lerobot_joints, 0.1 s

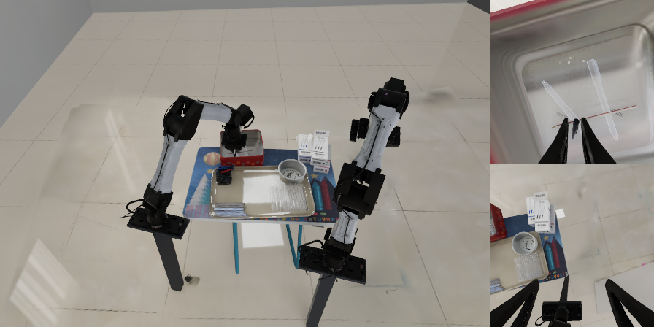R joints -13 76 97 -83 -5 -12, 275 -356 311, 49 -2 -87, 1 -100 2, 95. L joints -24 123 91 -43 -8 -29, 434 146 29, 28 4 -96, 11 -99 -1, 19. Camera -599 -182 953, 71 19 -68, 26 -96 0
{"right_j1.pos": -12.7, "right_j2.pos": 75.7, "right_j3.pos": 97.3, "right_j4.pos": -83.0, "right_j5.pos": -5.1, "right_j6.pos": -12.0, "right_grip.pos": 100, "left_j1.pos": -23.9, "left_j2.pos": 123.2, "left_j3.pos": 90.8, "left_j4.pos": -43.4, "left_j5.pos": -8.3, "left_j6.pos": -29.4, "left_grip.pos": 21}

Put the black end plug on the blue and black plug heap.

{"right_j1.pos": -12.7, "right_j2.pos": 75.7, "right_j3.pos": 97.3, "right_j4.pos": -83.0, "right_j5.pos": -5.1, "right_j6.pos": -12.0, "right_grip.pos": 100, "left_j1.pos": -23.9, "left_j2.pos": 124.2, "left_j3.pos": 91.4, "left_j4.pos": -43.7, "left_j5.pos": -8.4, "left_j6.pos": -29.4, "left_grip.pos": 0}
